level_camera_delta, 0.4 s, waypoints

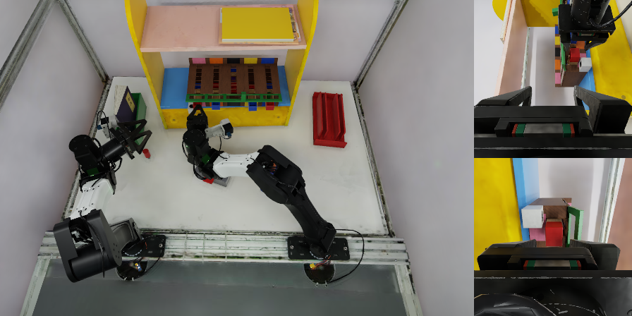R -121 777 618, -1 0 100, 0 -100 0, 45. L -274 716 504, 72 0 70, 0 100 0, 55. Camera 969, 1 87 49, 100 -1 0

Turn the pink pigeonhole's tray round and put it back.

R501501537500500500501 L500500500500500500501
